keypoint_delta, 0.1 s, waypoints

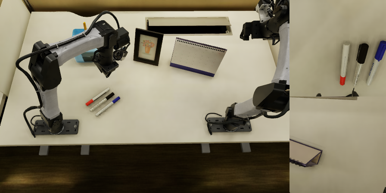R 445 674 588, 0 89 46, 100 -2 4, 92. L -169 845 513, -16 98 -9, 69 4 -73, 30. Camera 972, 1 91 42, 100 -1 0

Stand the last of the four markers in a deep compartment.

R500500500500499500500499500 L507509496501497487498500496
